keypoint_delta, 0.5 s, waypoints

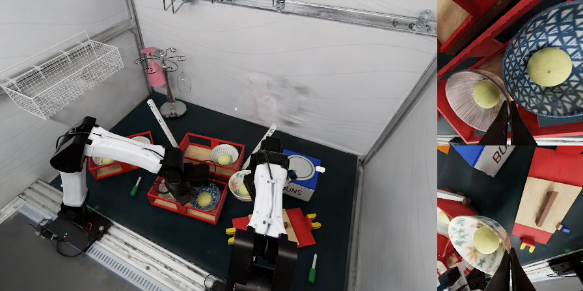R 120 663 394, -2 97 23, 40 21 -89, 4. L -126 750 452, -1 97 25, 67 19 -72, 5. Camera 817, 0 73 68, 100 0 0

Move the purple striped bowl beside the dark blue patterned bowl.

R500500500502502496498500504 L496507501493498503500500496
